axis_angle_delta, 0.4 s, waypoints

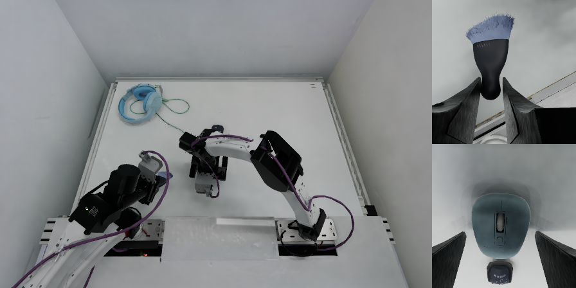R 256 33 21, -2 -5 -100, 12 99 -5, 87. L 132 232 111, 62 -34 -71, -50 -86 -2, 25. Camera -110 13 856, 49 0 -87, 0 -100 0

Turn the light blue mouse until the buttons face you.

right position: 0.1 0.3 5.9; rotation: 0.43 0.00 -0.90 2.1; gripper: 8.8
left position: 0.0 0.0 0.0; gripper: 0.0
